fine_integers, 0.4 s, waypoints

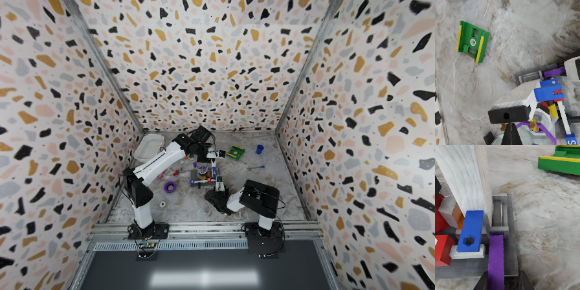R 252 -72 30, 88 4 -47, 5 -100 1, 29. L 321 -28 237, 27 -44 -86, -92 16 -37, 0. Camera -138 -48 898, 64 -2 -77, -1 -100 1
25154,-7188,2968,-26795,-765,-16091,2877,32089,-2782,23739,18277,-23439,8169,0

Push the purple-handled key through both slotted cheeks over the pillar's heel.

24888,-6615,2976,-26696,-972,-15882,2998,32458,-2821,22793,18189,-23419,7779,0
